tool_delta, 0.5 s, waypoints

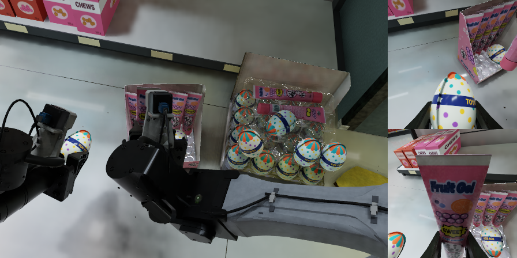R -38 514 307, -25 37 90, 96 18 20, 28. L -167 555 271, 33 59 74, 91 1 -41, 49. Camera 700, 8 86 51, 100 -10 0

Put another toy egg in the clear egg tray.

R461519546489521487495 L502504497498502501494
